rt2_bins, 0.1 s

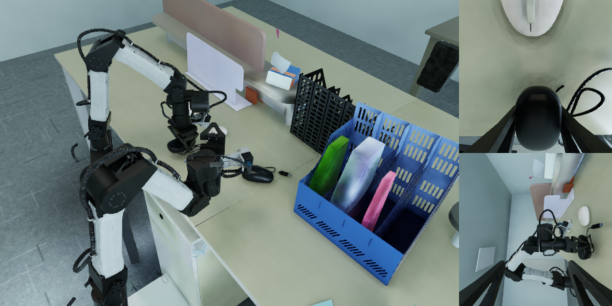R 351 -7 234, 31 95 8, -3 9 -100, 93. L 297 227 38, 0 -2 -100, 35 -94 2, 58. Camera 159 -808 911, 21 71 -67, 96 -29 0

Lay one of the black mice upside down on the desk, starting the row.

0 128 128 128 128 128 128 0 128 128 128 128 128 128 205
